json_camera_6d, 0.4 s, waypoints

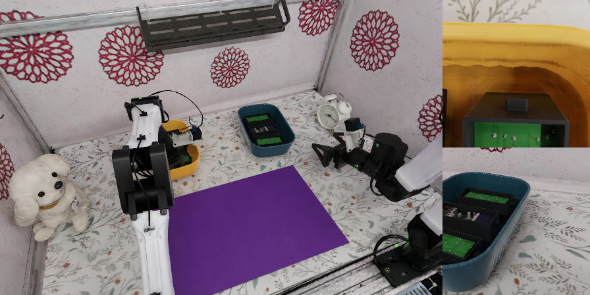R 331 -20 806, -51 -46 72, 85 -38 36, 92. L -142 49 834, 27 59 76, 36 67 -65, 59. Camera 651, 0 -72 -69
{"right": {"position": [0.331, -0.020, 0.806], "rotation": [-0.111, -0.800, -0.590, 0.852, -0.382, 0.358], "gripper": 0.092}, "left": {"position": [-0.142, 0.049, 0.834], "rotation": [0.892, -0.451, 0.028, 0.359, 0.671, -0.649], "gripper": 0.059}}

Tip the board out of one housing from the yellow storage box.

{"right": {"position": [0.331, -0.020, 0.806], "rotation": [-0.111, -0.800, -0.590, 0.852, -0.382, 0.358], "gripper": 0.092}, "left": {"position": [-0.142, 0.047, 0.836], "rotation": [0.893, -0.450, 0.025, 0.359, 0.676, -0.644], "gripper": 0.000}}
